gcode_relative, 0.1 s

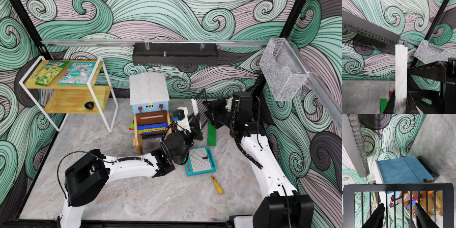R 406 -201 299, 75 51 -42, -35 -24 -91, 42. L 364 -159 302, 90 -42 14, -44 -82 37, 13. Camera -124 -68 885, 65 1 -76, 1 -100 0

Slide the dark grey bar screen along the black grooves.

T1 G91 G1 X0.0 Y0.0 Z0.0 A0.0 B0.0 C0.0 S49.4
T2 G91 G1 X0.0 Y0.0 Z0.0 A0.0 B0.0 C0.0 S0.0
